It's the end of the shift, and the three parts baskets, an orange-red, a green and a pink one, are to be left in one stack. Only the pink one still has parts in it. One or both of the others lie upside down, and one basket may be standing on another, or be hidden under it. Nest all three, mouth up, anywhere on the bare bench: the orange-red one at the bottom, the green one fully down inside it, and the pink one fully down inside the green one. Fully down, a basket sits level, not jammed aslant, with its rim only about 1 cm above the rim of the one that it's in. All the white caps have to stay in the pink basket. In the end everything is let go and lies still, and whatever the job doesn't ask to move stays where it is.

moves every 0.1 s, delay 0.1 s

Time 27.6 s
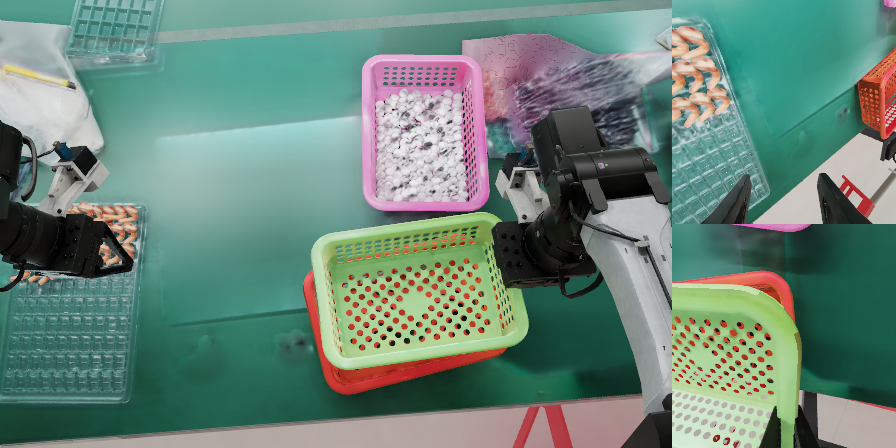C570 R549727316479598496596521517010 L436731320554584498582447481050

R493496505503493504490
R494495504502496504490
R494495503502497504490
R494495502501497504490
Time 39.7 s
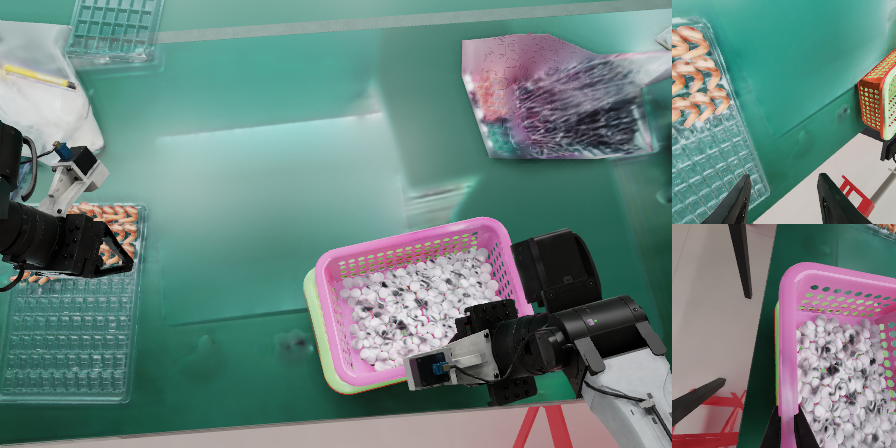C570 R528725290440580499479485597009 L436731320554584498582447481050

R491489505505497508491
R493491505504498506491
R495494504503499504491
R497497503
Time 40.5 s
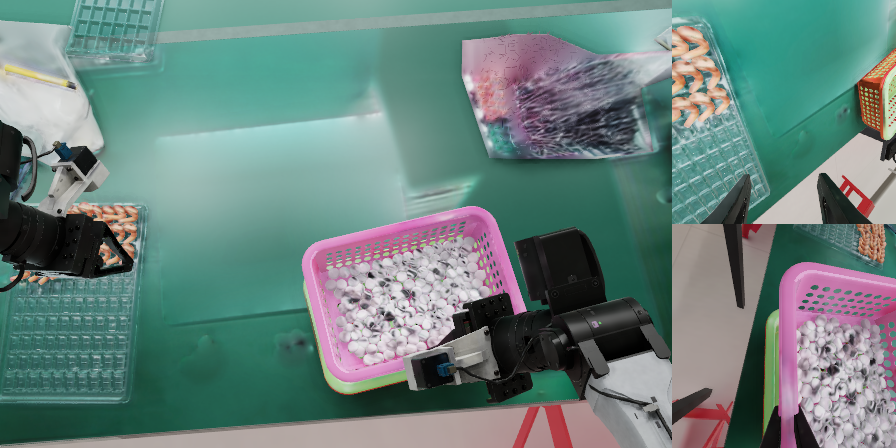C570 R526722291434575502478478595009 L436731320554584498582447481050

hold
R500508500
R499516501
R499524501
R499528501
R499533503
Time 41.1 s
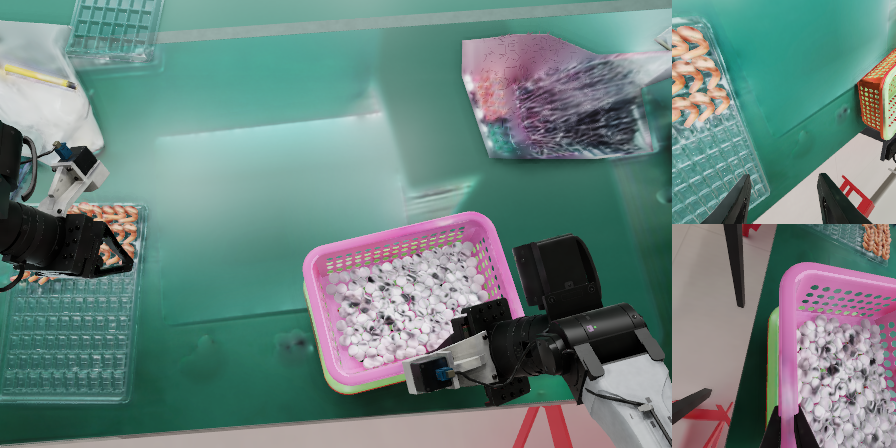C570 R526727291434575502478478595009 L436731320554584498582447481050

R499537505
R499534505
R499527506
R498515506
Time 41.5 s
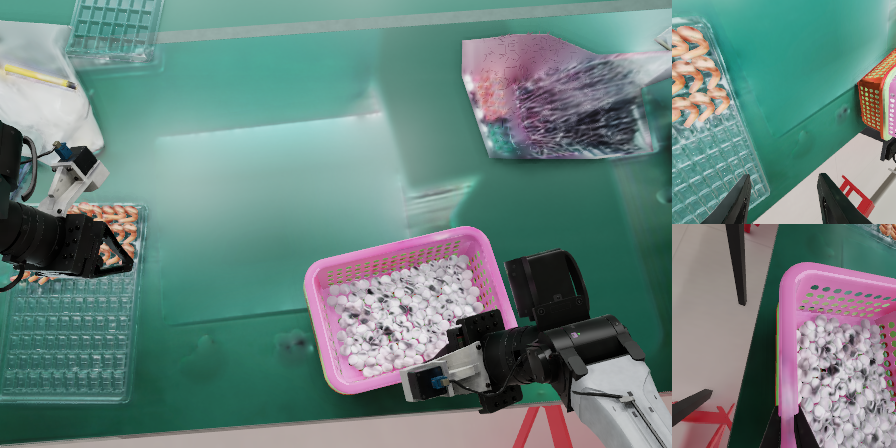C570 R526737291434575501477479595009 L436731320554584498582447481050

R499509504
R499506503
R500506501
R500506499
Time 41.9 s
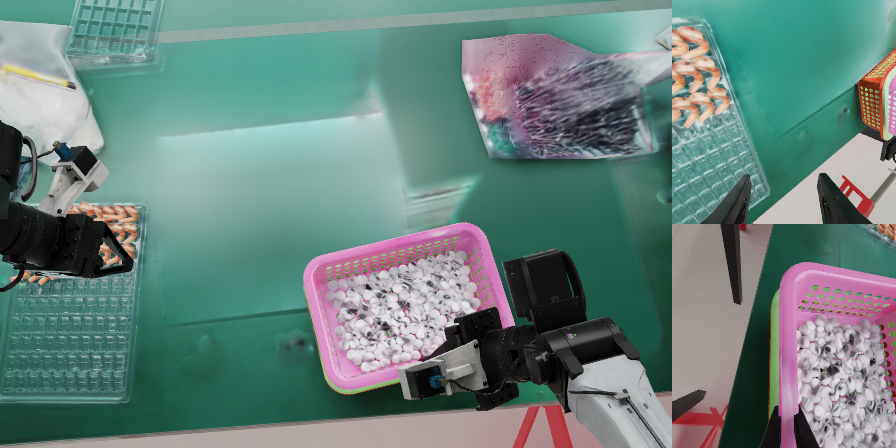C570 R526737292434575503478476595009 L436731320554584498582447481050

R500507499
R500506499
R501504499
R501502499
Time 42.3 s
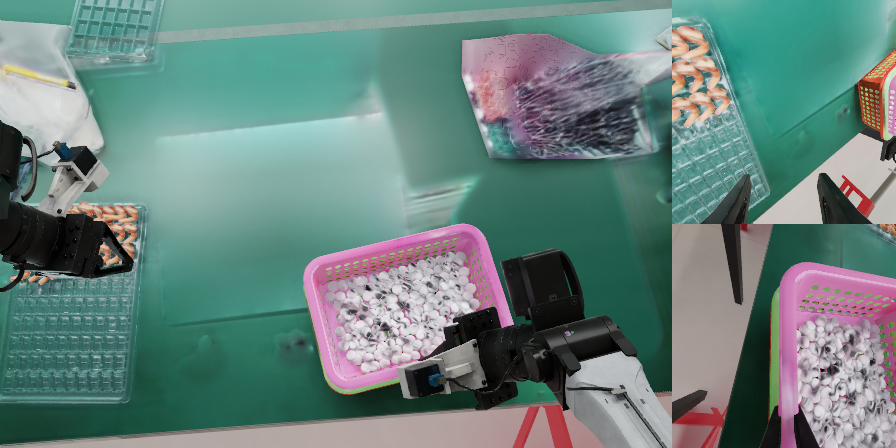C570 R526739292434575502478478595009 L436731320554584498582447481050

hold
hold
R501500500500500499537
R501500500500500499537
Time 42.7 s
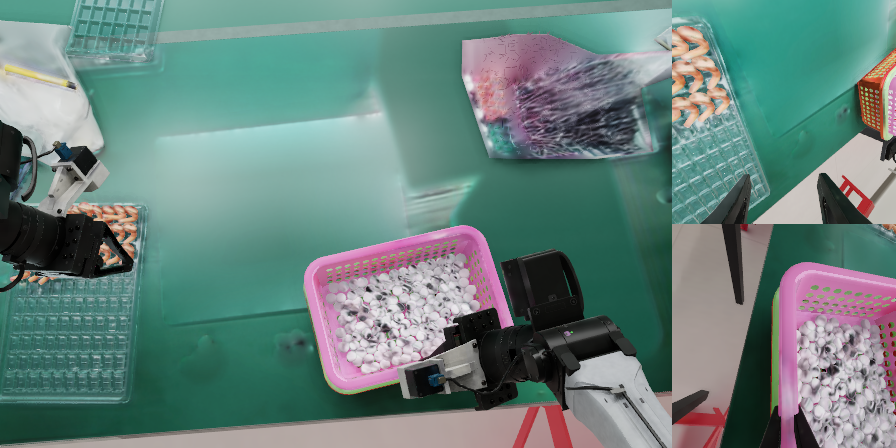C570 R526739292434575502478478595032 L436731320554584498582447481050

R501499499500500499526
R502498498
R505495498
R508491498
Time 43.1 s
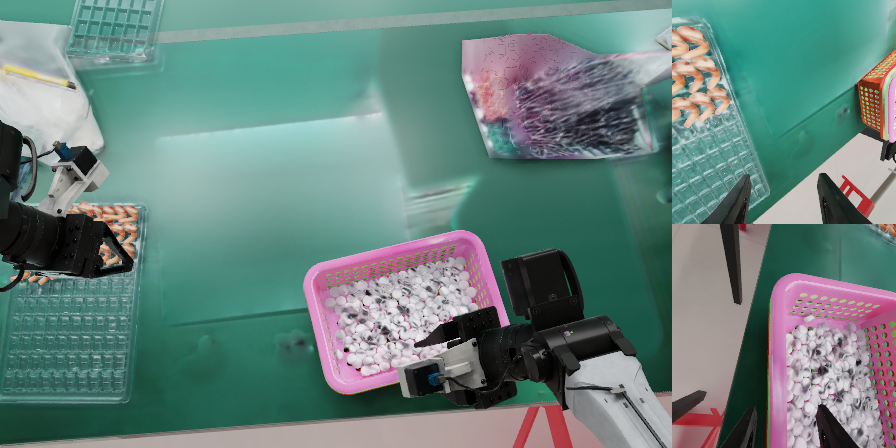C570 R525739292434575503478477595045 L436731320554584498582447481050

R516480497
R522470496
R521460494
R517455489498497499500
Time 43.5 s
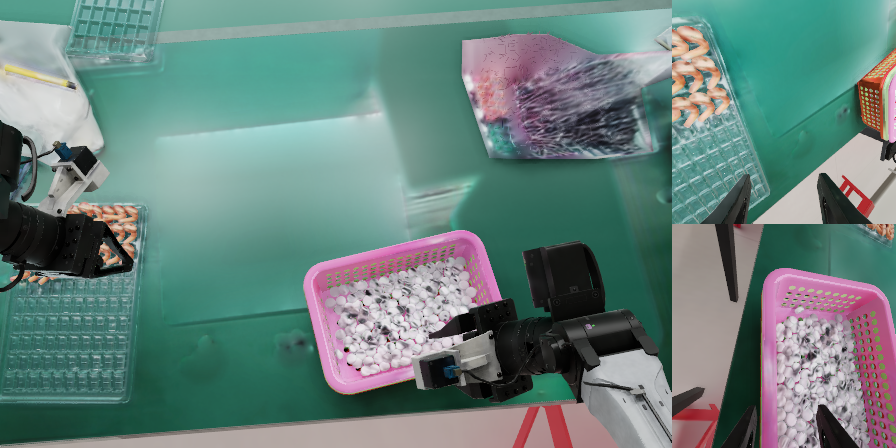C570 R531731295434575507481474595045 L436731320554584498582447481050

R509460485496496499500
R505467483495497499500
R503482482493498499500
R502492484494498499500
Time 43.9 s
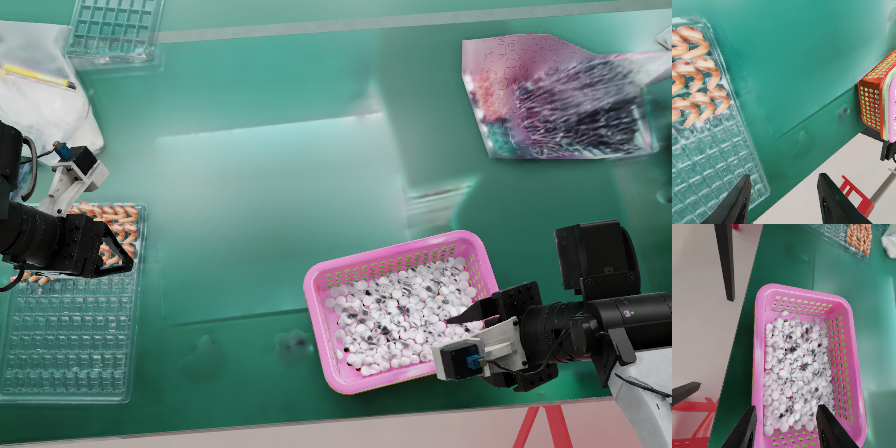C570 R533720295434575506479473594045 L436731320554584498582447481050

R502497487495499499500
R501497490496499499500
R501496492
R501496493
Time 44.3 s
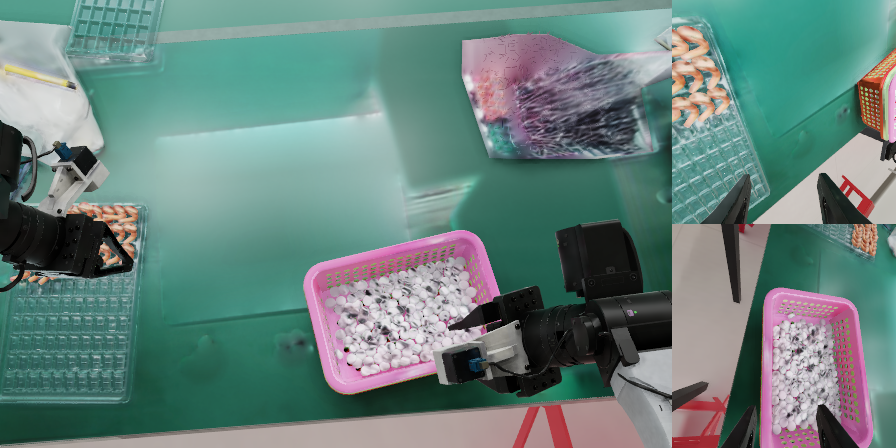C570 R533720293435576503478477595045 L436731320554584498582447481050

R501497495
R501498497
R501499498
hold
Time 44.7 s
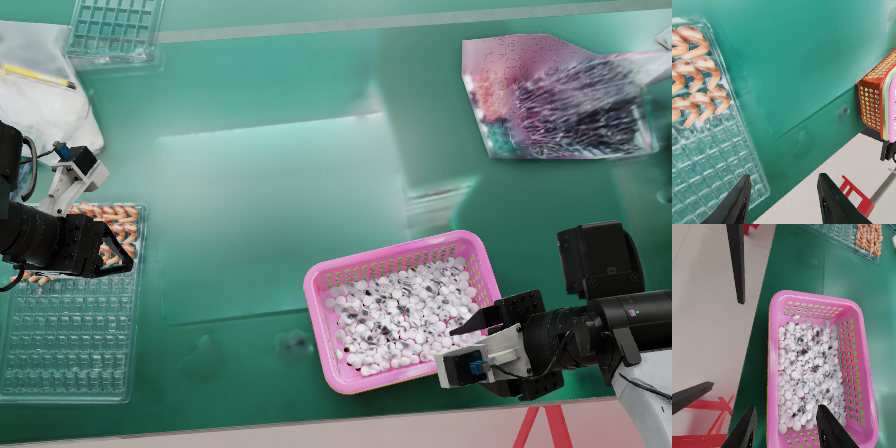C570 R533719292435576502477478595045 L436731320554584498582447481050

hold
hold
hold
hold
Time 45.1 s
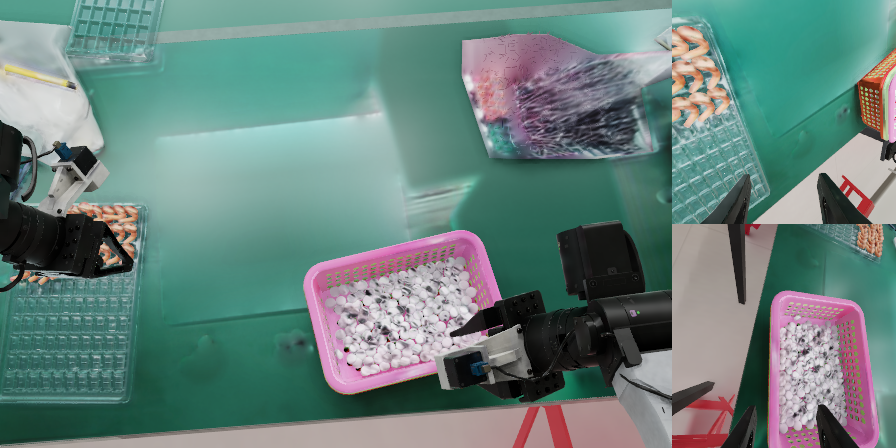C570 R533719291435576502477478595045 L436731320554584498582447481050

hold
hold
hold
hold
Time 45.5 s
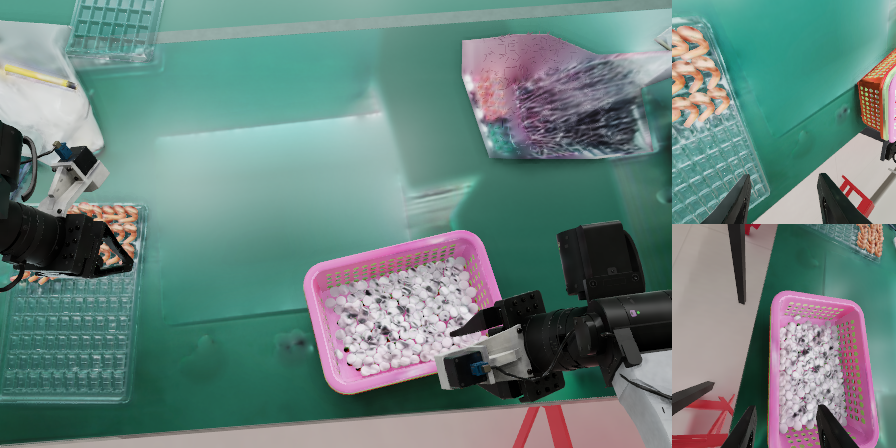C570 R533719291435576502477478595045 L436731320554584498582447481050

hold
hold
hold
hold
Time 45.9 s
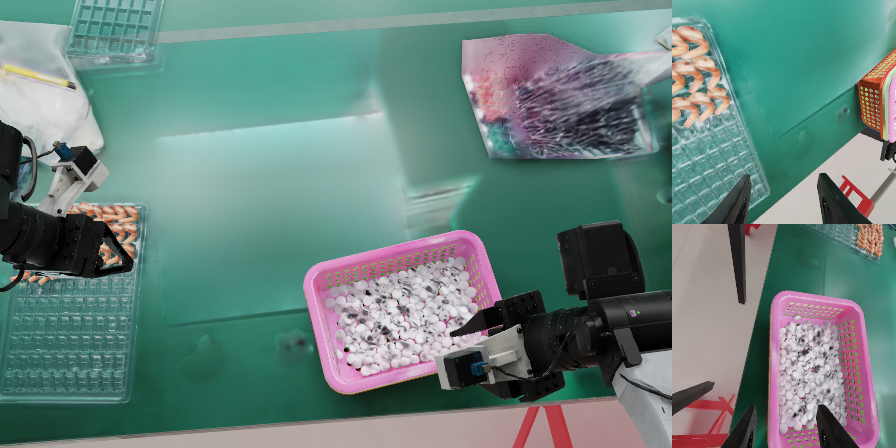C570 R533719291435576502477478595045 L436731320554584498582447481050

hold
hold
hold
hold
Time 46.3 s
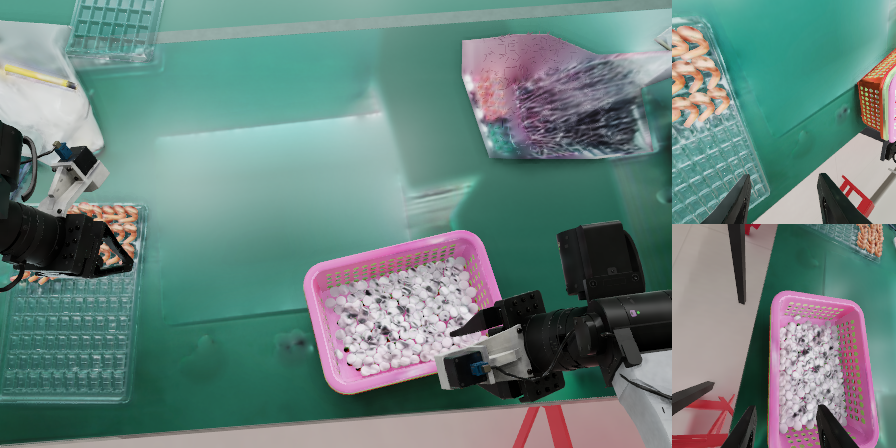C570 R533719291435576502477478595045 L436731320554584498582447481050

done
